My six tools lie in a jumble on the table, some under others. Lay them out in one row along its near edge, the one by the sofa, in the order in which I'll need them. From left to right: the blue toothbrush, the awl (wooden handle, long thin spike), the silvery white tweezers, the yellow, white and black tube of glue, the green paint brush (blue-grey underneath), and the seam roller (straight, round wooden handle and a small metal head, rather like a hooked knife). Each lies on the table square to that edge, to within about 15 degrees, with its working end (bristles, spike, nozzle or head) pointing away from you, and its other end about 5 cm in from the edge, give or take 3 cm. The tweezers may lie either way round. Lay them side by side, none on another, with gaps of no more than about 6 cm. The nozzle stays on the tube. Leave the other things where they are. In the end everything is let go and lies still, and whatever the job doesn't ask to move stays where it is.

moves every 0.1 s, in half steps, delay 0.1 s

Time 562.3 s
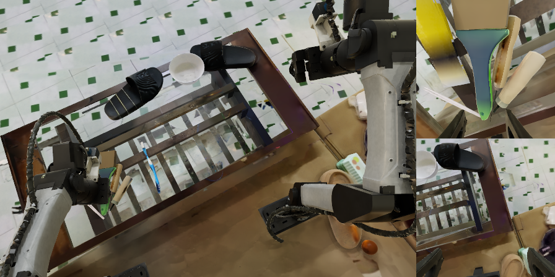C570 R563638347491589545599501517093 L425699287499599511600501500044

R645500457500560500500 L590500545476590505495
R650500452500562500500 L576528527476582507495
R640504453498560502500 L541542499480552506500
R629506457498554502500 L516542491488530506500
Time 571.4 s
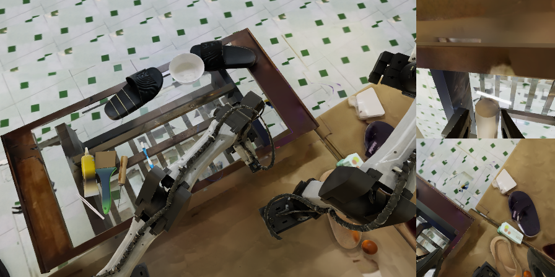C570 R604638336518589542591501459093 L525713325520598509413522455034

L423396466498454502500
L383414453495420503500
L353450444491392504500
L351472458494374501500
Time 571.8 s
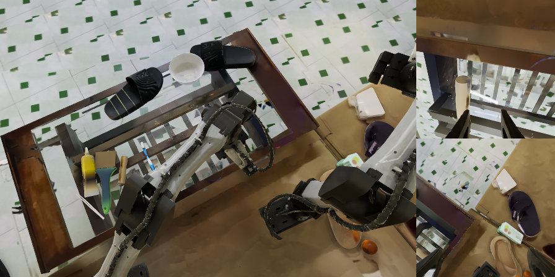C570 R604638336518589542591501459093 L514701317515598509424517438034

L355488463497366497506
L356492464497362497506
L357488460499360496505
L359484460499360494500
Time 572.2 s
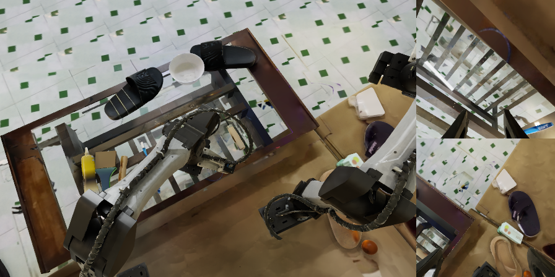C570 R604638336518589542591501459093 L486700306505599509483510402041

L358486456500360492500
L357490453500362490500
L356492449502362490500
L357494445502364490500
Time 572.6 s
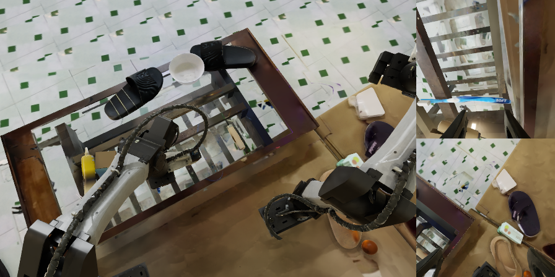C570 R604638336518589542591501459093 L463699297502600509549507413042

L358494446502364490505
L358496446503364488505
L366502447505370489500
L375508447505378489500
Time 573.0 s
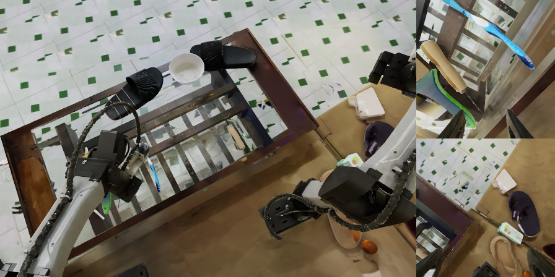C570 R604638336518589542591501459093 L438698288500599510594504465046

L406522461506404491500
L432534474506428493500
L467540493505458497500
L487540505505478497500
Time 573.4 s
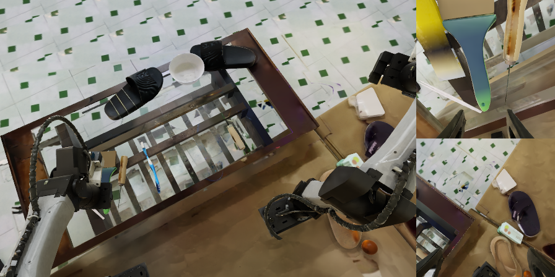C570 R604638336518589542591501459093 L426702282498599511600501504046

L495528511504488499500
L495522505502492498500
L496512501502492500500
L497510497500494500500
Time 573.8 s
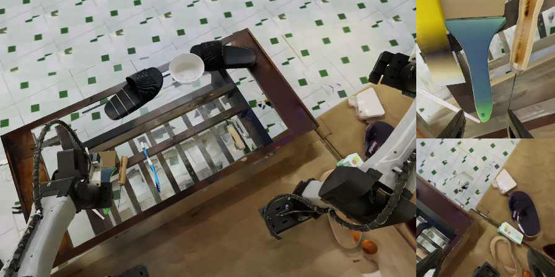C570 R604638336518589542591501459093 L425705284498599513600500509046

L497508495500494500500
L497508493
L497508493
L497504497
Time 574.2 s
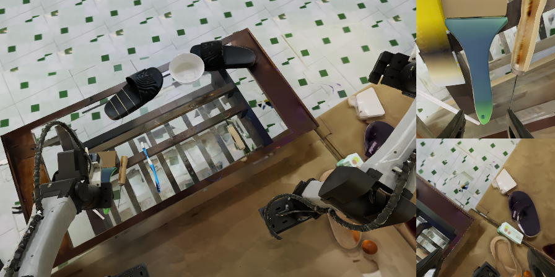C570 R604638336518589542591501459093 L425706283498599513599500511046

hold
hold
hold
hold
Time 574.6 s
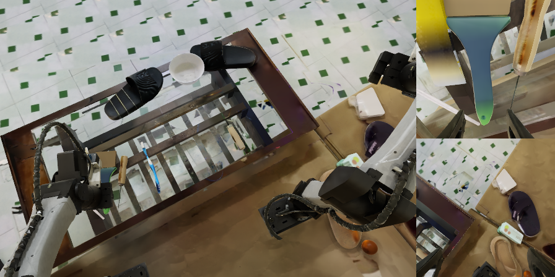C570 R604638336518589542591501459093 L425706283498599514599500512046

hold
L496502499498498502500
L494506499498494502500
L494512501
L494518501
L496522501
L497524503
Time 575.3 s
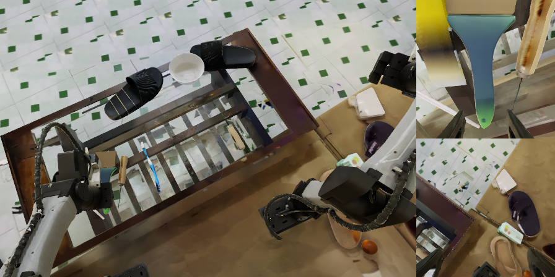C570 R604638336518589542591501459093 L425708283498599513599500514046

L497522505
L496522507
L498520508
L499520506
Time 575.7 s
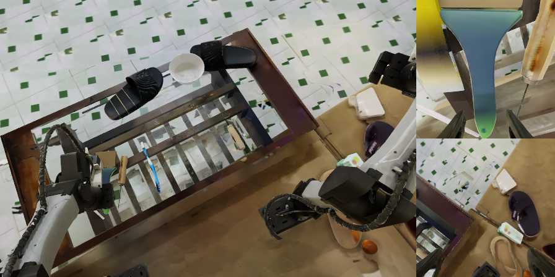C570 R604638336518589542591501459093 L424711283499599512599500514046

L497516505
L497514503
L497510503
L497506503
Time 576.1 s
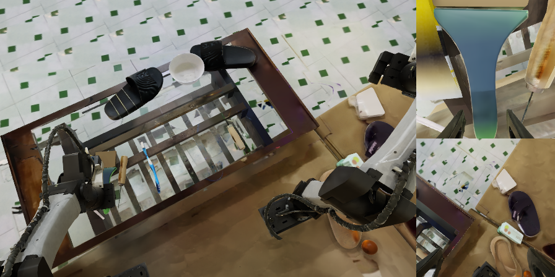C570 R604638336518589542591501459093 L424713284498599513599500514046

L498504502
hold
hold
hold
L500502500500500500460
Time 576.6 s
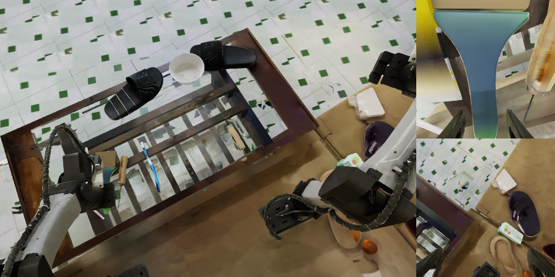C570 R604638336518589542591501459093 L424714284498599513599500514046

L500502500500500500460
L500500500500500500475
L500500500500500500477
L500500500500500500477
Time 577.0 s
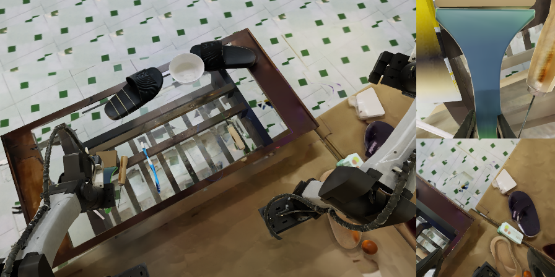C570 R604638336518589542591501459093 L424714284498599513599500514024

L500500500500500500477
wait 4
L506492501
L512484503
L512462503
L508438502
L520412513
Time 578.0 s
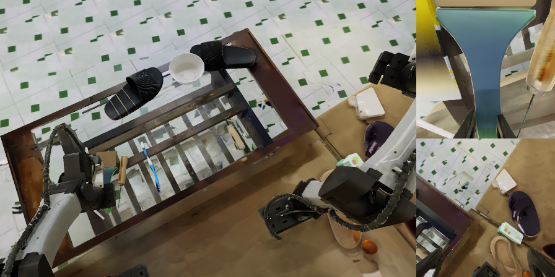C570 R604638336518589542591501459093 L425712283499599510599500516024

L532398522504498501490
L579420540504494501490
L616450551500486500490
L641476558498480500490
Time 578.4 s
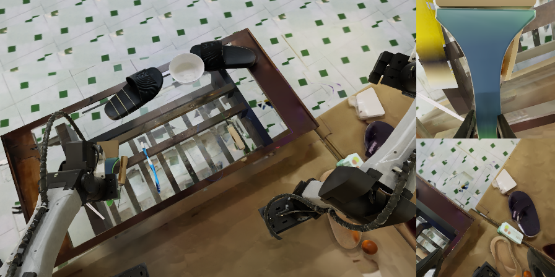C570 R604638336518589542591501459093 L435700290498599515599500514024

L643490565496472499490
L636490570498466500490
L637484574502464500490
L637482574503466503490
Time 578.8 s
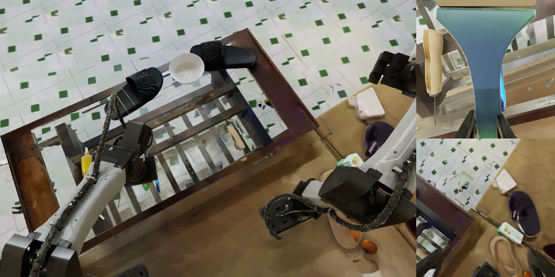C570 R604638336518589542591501459093 L460701302498599512598499521024

L638484572502466502490
L635486567501468504490
L633488565499468504490
L629494558497470505490
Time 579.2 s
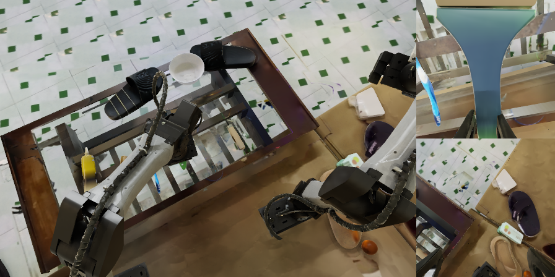C570 R604638336518589542591501459093 L485700317498599514594497533024

L627500553497472505490
L600526537494476507490
L573550521492480508490
L530560496491484512490
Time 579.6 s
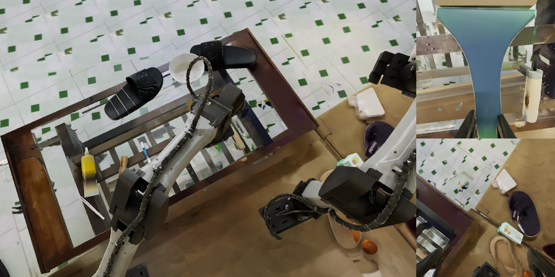C570 R604638336518589542591501459093 L507704328499599515590494542024

L505556489491490512490
L491538486496494509490
L494530492501498506490
L495522493501498506490
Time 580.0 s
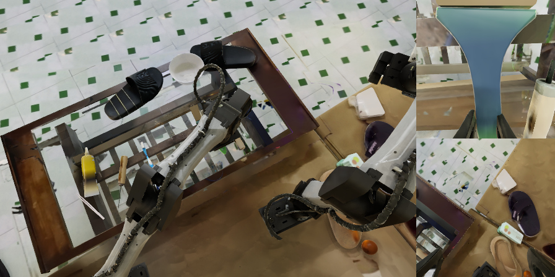C570 R604638336518589542591501459093 L507713326495599510589500546024

hold
L503496497
L501496496
L501496496
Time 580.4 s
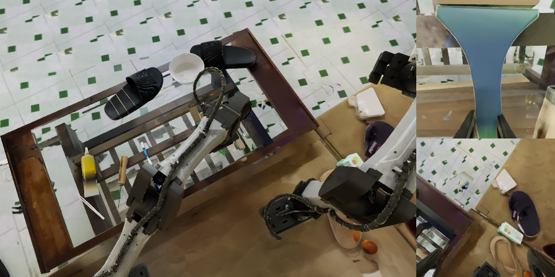C570 R604638336518589542591501459093 L507714327494599512588499547024

L501496496
L501498496
L501498496
L499498496
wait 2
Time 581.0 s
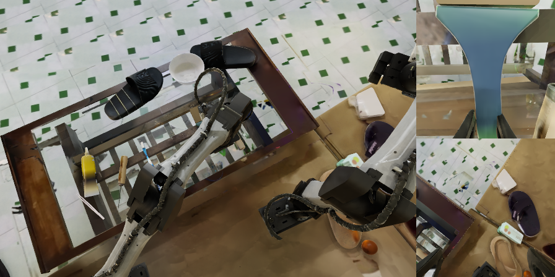C570 R604638336518589542591501459093 L507714327494599512588500547024

hold
hold
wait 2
L500498502500500500514
L500498502500500500514
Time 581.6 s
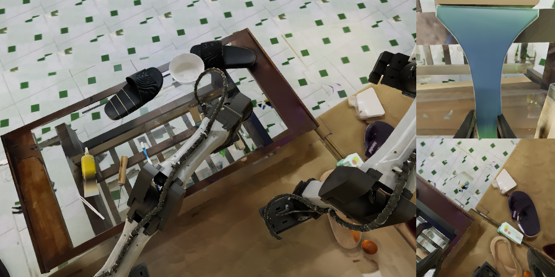C570 R604638336518589542591501459093 L507714326493599512588501547024

L502476498500500498513
L505454497
L494422490498504498500
L481396483497506495500
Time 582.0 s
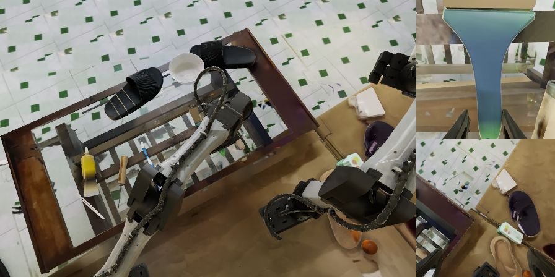C570 R604638336518589542591501459093 L507710327493599512588501547037

L430406472489516493500
L386416468484524490500
L349440470478530487500
L340464483479532483500
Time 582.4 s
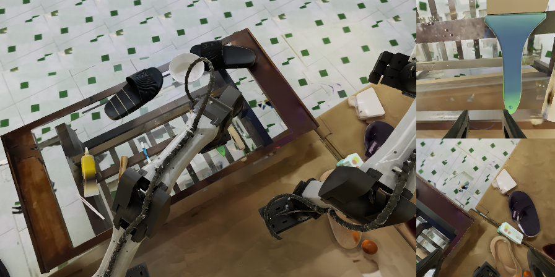C570 R604638336518589542591501459093 L496701321493600505591504541037

L348486482477538483500
L362496477475544482500
L366492474476548480505
L362486467475548482505
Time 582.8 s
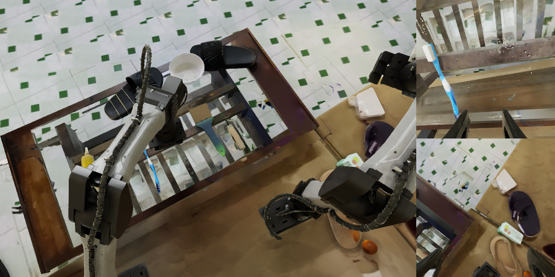C570 R604638336518589542591501459093 L468700320497600492595506531038

L361482463475546484500
L361482461474546486500
L390496459478542487500
L414508462482536490500
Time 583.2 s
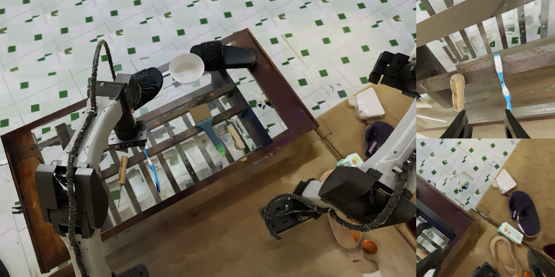C570 R604638336518589542591501459093 L443699316499598480599504515042

L456524470488528491500
L484538472489520493500
L502530480494514492500
L504518493499508494500
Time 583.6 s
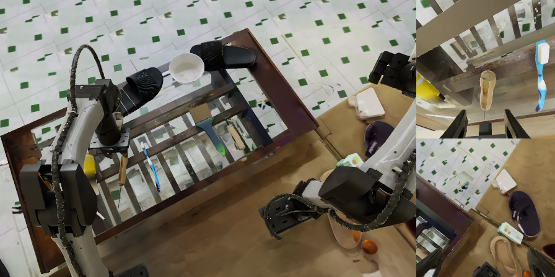C570 R604638336518589542591501459093 L434702312499596474600502504042

L504510499501506494500
L504508499501504496500
L505506497
L505506497
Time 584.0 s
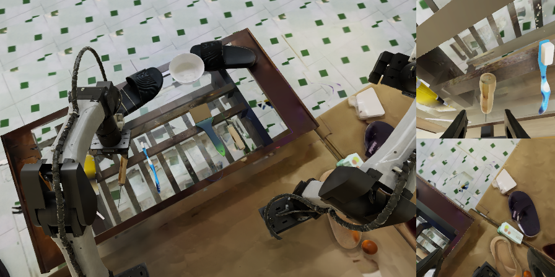C570 R604638336518589542591501459093 L434704312499596474600502502042

L505504497
L504500499
L504500499
hold
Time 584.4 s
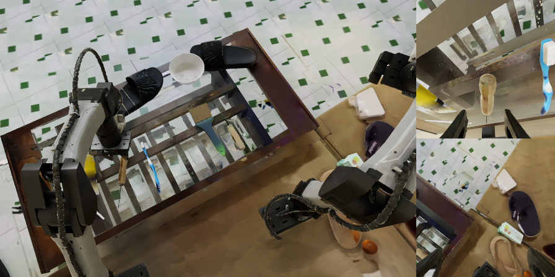C570 R604638336518589542591501459093 L434704311499596473600502501042

hold
L502496500
L502496500
L502496500
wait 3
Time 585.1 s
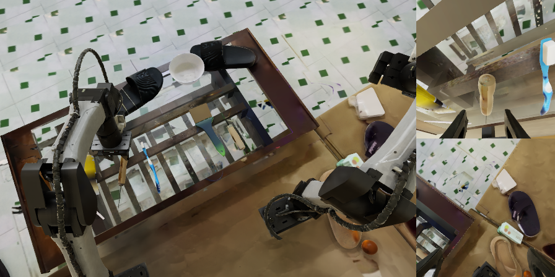C570 R604638336518589542591501459093 L434704311499596473600501501042

L501498496
L500500490500502498500
L500506490
L501512494
L500514500
L500518500
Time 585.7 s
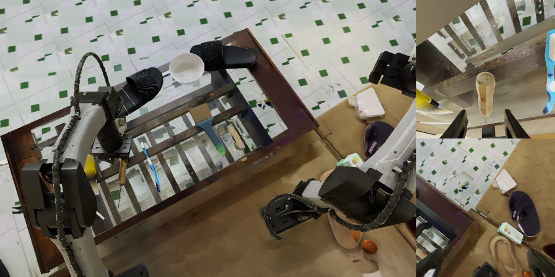C570 R604638336518589542591501459093 L434707309500596472600500500042

L498518500
L500518502
L499516504
L499516504
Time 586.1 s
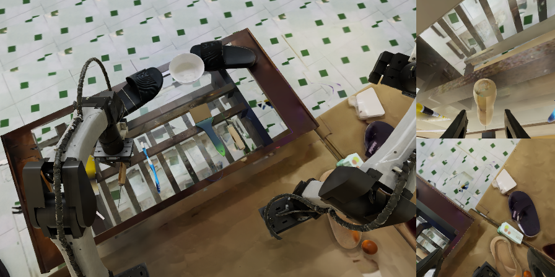C570 R604638336518589542591501459093 L434710308500596471600500500042

L499514504
L500514502
L499510504
L499510504
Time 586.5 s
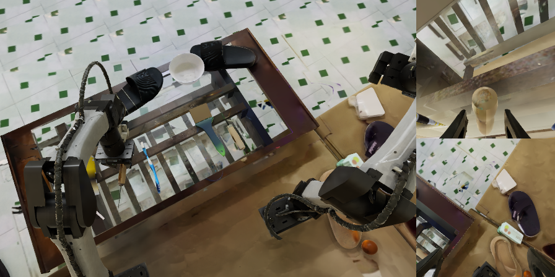C570 R604638336518589542591501459093 L435713307500596472600500500042

L499506504
L499502504
hold
hold
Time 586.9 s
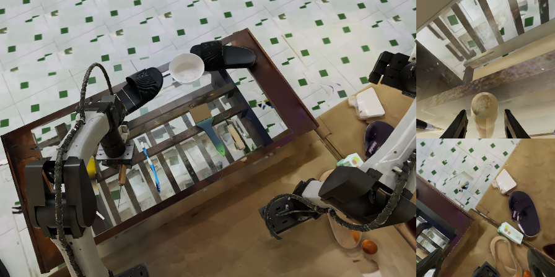C570 R604638336518589542591501459093 L435714307500596473600500500042

hold
L498498502502500500460
L498498502502500500460
L500498502502500500480
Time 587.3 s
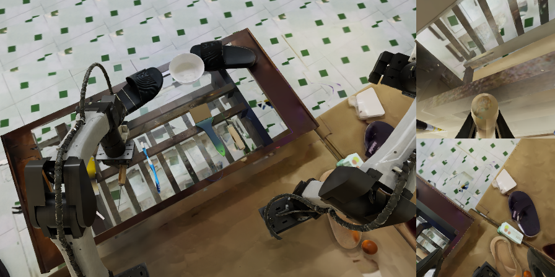C570 R604638336518589542591501459093 L435714307500596473600500500021

L500498502502500500479
L500498502500500500479
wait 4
L500476500500504500490
L502454498
L519432496500542500490
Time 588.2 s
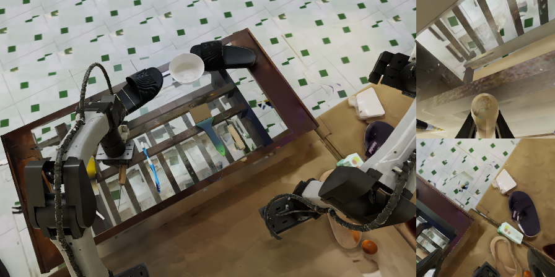C570 R604638336518589542591501459093 L435713307500596473600500500021

L538418494502578502490
L558432488500614502490
L564452481497634503490
L557474482495644505490
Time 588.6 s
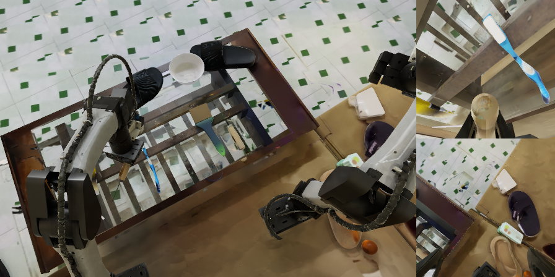C570 R604638336518589542591501459093 L443702308492597478593499463021

L550490480494648507490
L550500487496650507490
L552504497501650506490
L556504506503652505490
